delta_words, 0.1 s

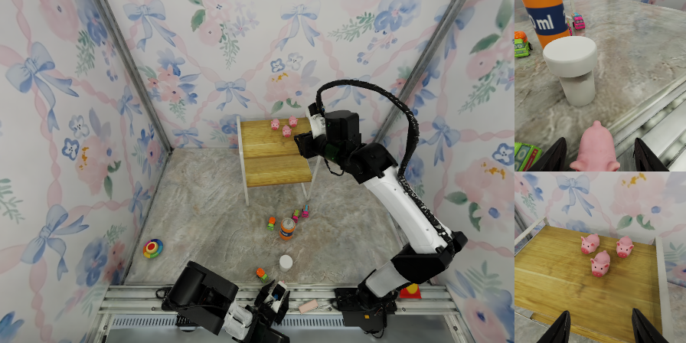R 149 460 516, -35 42 84, 92 -1 39, 54. L 82 856 154, 53 35 77, 82 1 -57, 58. Camera 878, 0 78 63, 100 0 0

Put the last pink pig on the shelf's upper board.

R down 2 away 1 tipaway 0 open 1 L left 2 down 4 away 2 tipaway 0
